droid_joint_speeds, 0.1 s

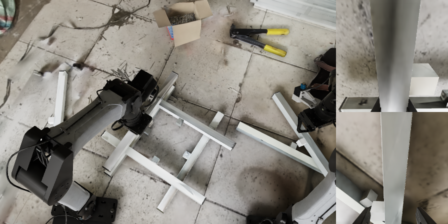R joints -16 116 88 -72 -2 -44, 330 -389 65, -15 8 -98, 46 -87 -14, 54. L joints -26 94 66 -61 1 0, 259 172 89, 2 -2 -100, -45 -89 1, 24. Camera -21 38 921, 38 4 -92, 11 -99 0

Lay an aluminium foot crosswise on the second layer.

[-0.01, 0.04, -0.10, 0.15, 0.00, -0.01, 0.43, 0.00, 0.04, -0.03, 0.07, 0.00, 0.00, 1.00]
